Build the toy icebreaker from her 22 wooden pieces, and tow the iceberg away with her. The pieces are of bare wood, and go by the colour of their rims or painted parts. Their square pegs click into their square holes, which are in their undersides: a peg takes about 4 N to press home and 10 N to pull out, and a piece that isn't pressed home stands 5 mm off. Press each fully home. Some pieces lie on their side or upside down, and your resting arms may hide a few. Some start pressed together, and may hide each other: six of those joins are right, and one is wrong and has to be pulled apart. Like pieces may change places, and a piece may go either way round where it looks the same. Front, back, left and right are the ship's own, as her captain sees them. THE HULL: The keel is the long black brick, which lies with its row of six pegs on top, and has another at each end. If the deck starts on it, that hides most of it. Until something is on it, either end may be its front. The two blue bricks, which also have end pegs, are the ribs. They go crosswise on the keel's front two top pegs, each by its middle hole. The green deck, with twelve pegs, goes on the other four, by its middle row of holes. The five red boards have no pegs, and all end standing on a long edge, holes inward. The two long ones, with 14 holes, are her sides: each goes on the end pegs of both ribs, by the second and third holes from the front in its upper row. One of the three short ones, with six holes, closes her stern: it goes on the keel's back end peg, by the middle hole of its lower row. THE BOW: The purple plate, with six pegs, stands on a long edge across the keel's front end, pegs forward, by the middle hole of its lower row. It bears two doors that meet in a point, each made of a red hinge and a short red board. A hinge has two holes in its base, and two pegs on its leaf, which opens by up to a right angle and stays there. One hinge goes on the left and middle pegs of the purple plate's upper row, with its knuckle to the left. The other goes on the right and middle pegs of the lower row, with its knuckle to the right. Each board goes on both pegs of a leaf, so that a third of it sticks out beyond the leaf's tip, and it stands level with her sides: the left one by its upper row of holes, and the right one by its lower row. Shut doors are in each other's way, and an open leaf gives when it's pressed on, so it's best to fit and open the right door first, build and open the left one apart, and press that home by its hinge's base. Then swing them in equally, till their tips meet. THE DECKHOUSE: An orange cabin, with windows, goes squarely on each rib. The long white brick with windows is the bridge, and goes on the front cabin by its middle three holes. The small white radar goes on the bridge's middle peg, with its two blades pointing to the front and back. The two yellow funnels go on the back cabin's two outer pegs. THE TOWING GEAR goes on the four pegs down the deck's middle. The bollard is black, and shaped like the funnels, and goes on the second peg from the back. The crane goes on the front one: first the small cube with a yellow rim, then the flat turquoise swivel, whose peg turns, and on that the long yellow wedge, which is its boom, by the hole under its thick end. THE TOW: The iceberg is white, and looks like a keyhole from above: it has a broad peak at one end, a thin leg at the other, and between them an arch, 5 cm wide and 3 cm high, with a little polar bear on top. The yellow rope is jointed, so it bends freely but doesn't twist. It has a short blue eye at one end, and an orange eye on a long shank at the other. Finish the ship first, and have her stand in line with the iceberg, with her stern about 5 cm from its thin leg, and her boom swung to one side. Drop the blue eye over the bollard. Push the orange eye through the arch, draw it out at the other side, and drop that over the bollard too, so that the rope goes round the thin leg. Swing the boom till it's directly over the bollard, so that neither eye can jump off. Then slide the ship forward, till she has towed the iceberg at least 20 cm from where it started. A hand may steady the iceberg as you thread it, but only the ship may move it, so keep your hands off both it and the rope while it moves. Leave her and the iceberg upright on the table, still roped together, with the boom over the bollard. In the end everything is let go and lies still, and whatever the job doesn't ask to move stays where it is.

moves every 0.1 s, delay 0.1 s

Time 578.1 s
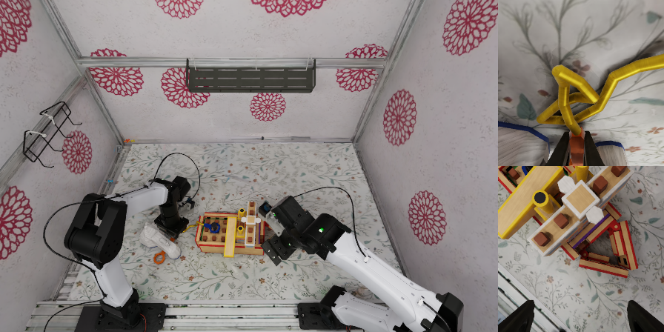C551 R518682326471590532572499569091 L429720347492598484590500456014

L499503498
L500503498
L501503499
L501503499
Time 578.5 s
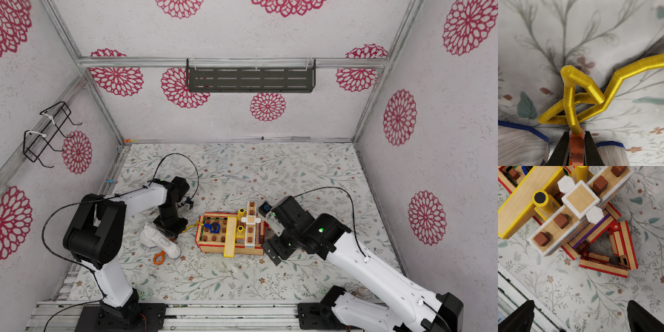C551 R518682326471590532572499569091 L428720346492598484590500457014

L501503500
L501502500
L501502500
L501502500
L501502500
L501502500
L501502500
L501502500
L501502500
L501502500
L501502500
L501502500
L501502500
L501502501
L501502501
L501502501
L501502501
L501502501501500500514
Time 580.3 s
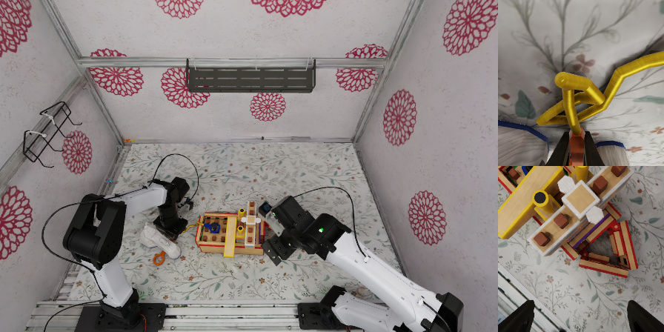C551 R518682326471590532572499569091 L428720346492598483590500457014

L501501500500500500508
L501501500500500500506
L500498501
L500497501
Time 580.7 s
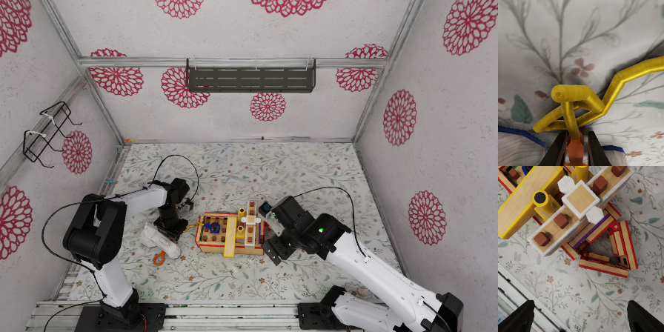C551 R518682326471590532572499569091 L429721346494599484591499458022

L499498501
L500498501
L500489502
L501481503
L501474503
L501470500500502501500
